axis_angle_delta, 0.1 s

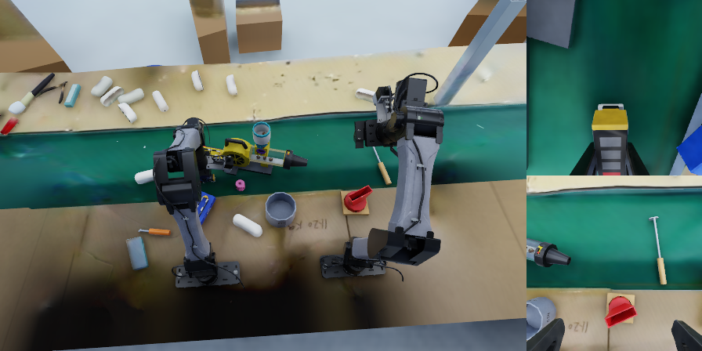R 278 -270 311, 50 1 -86, -1 -100 -1, 92. L 347 248 18, -5 -2 -100, -100 -3 5, 22. Camera -193 49 982, 48 -1 -88, -6 -100 -2

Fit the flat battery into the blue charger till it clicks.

right position: 0.0 0.0 0.0
left position: -2.5 0.5 4.5; rotation: 0.04 -0.12 0.99 16.4; gripper: 0.0
